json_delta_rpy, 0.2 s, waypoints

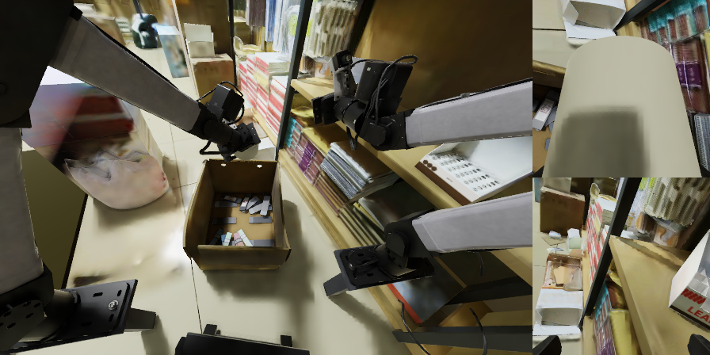R 391 -269 69, 98 -5 -19, 1 -94 33, 91. L 397 -34 -103, 50 -47 -72, 4 -82 57, 85. Camera -68 2 277, 64 -16 -75, -15 -98 8

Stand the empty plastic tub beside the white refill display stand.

{"right": {"position": {"x": -32.1, "y": 34.9, "z": -20.4}, "rotation": {"roll": -7.8, "pitch": 4.5, "yaw": 10.7}, "grip": 1.00}, "left": {"position": {"x": -2.5, "y": -14.4, "z": 46.2}, "rotation": {"roll": -10.1, "pitch": 11.7, "yaw": -4.0}, "grip": 0.48}}
